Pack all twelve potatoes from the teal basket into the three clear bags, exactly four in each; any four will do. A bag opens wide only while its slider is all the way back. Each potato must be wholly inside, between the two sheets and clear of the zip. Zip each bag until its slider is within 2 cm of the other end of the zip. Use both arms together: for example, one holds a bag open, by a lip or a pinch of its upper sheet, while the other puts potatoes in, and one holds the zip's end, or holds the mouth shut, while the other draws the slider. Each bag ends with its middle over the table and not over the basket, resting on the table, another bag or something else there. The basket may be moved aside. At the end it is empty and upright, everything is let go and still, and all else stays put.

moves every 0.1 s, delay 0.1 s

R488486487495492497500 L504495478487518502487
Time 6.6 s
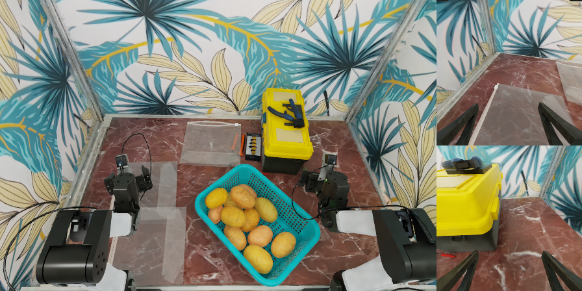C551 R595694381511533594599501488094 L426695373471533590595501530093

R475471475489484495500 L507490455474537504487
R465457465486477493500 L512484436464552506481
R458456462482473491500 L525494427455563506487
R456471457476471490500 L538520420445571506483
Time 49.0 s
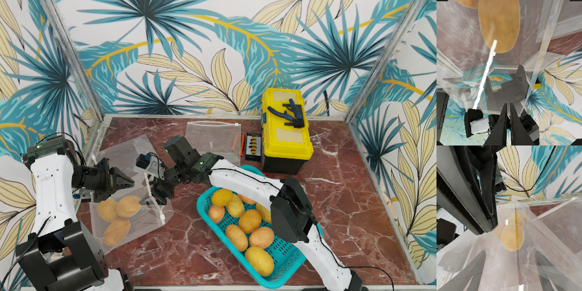C551 R447679345414546477488526596073 L445661342567569527474488596004

R545443507504500506506 L495501500
R550437509504499509506 L488505503501497505497
R541443512504499510510 L480511506501496509497
R545454511506498506510 L472518509501496514497
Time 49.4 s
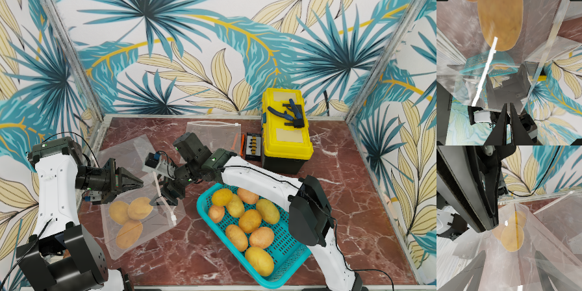C551 R457671343415549478490527596077 L451657339575561524475492597004

R543477503507497500500 L477517509501498512497
R537503490505495493500 L483515506500499510497
R537518483503494489505 L486512506500499508497
R539519484505495489505 L488510507501499507497
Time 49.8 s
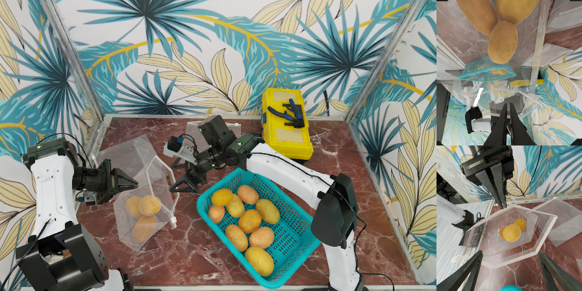C551 R471662347415549480490522597084 L448659339571565526473491596004

R543517485506495489500 L490508508502500506497
R534508490507496493500 L493505509504500504497
R534506492507497494505 L496502508504500503497
R536510490507496493505 L498499506504500501497
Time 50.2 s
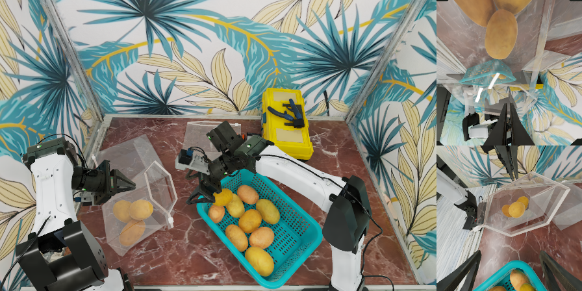C551 R482667342423560478489520597088 L445661340568569525473492596004

R542515488507496490500 L499499505503500501497
R533510492506497493500 L499499504503501501497
R534510492506497492500 L500499504503501501497
R537511490507496490500 L500499503503501501497
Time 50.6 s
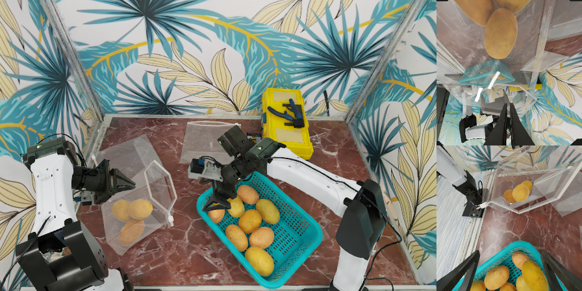C551 R493671339430568479488517598091 L445661341567569526472491596004

R544513488507496488500 L500499503503501501497
R535509490506496491500 L500499502
R536509490506496490500
R538511490507496489500
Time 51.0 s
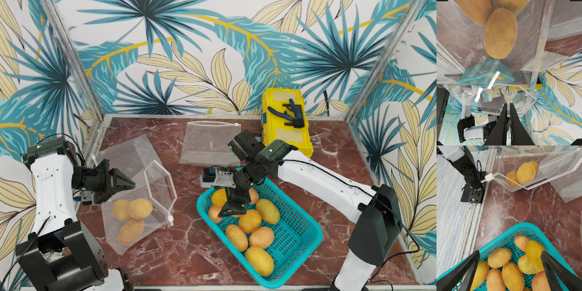C551 R504674336438577481487513598091 L445661341567569526472491596004

R545514487507496486500
R537510490505497489500
R537509491505497489500
R539512491505496488500
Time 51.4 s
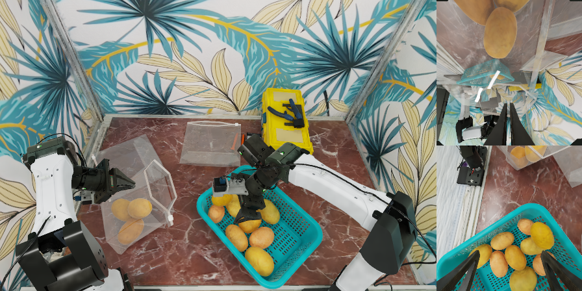C551 R515677333449584484485509598091 L445661341567569526472490596004

R546516488506496486500
R548516487506496487500
R547515487505496489500
R543514489504497490500
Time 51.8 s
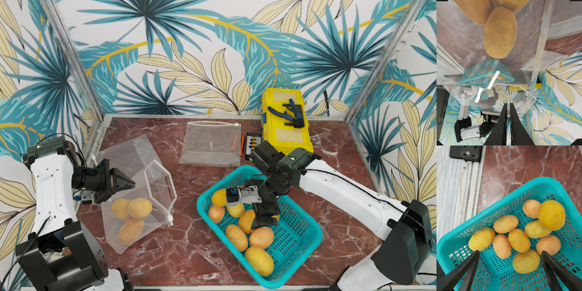C551 R527680330460591488483506598091 L445661341567569527473490596004

R531511492503497493500
R525511492503497494500
R522510493502497495500
R521510493502498496500
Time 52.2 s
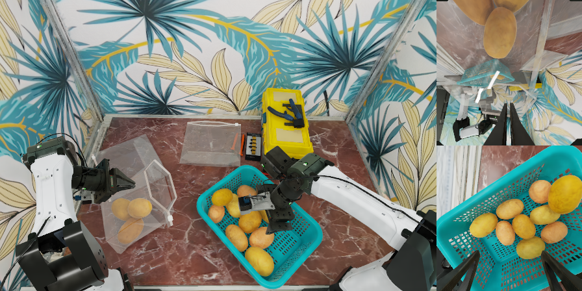C551 R537683327468594490482504598091 L445661341567569527473489596004

R518508495502498497500
R515507494501498497500
R513507495501499497500
R512507495
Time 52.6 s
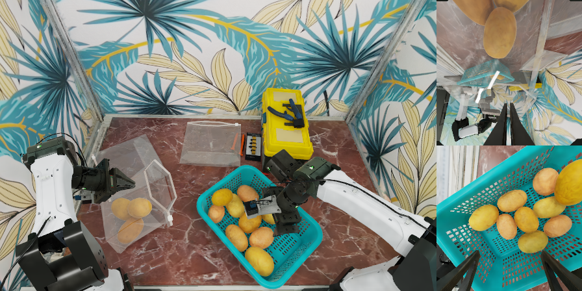C551 R542684327471595492481502598091 L445661341567569527473489596004

R513507494500499497500
R512506494
R510506494
R508506495
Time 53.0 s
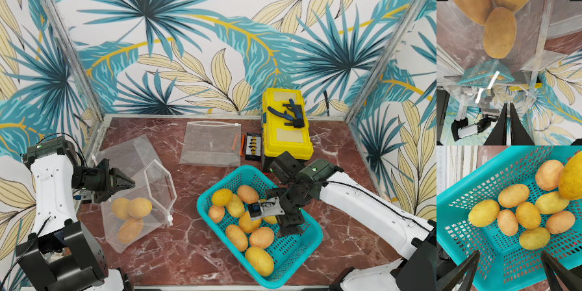C551 R545685326473596493480502598091 L445661341567569527473488596004

R505505496
R504504496
R503504496
R503504496
